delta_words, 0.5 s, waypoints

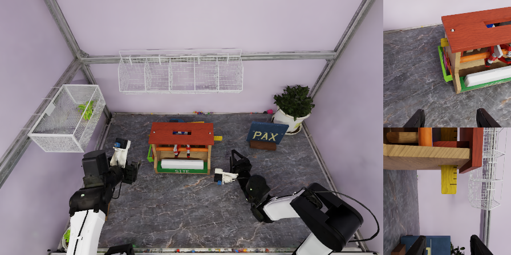R 164 721 434, -29 0 96, 0 -100 0, 46. L -233 636 361, 21 58 78, 97 -1 -25, 52. Camera 872, -1 77 64, 100 2 0

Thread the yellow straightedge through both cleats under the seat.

R right 2 up 3 near 2 tipaway 0 open 1 L left 8 down 3 away 5 ccw 3 tipleft 1 open 1
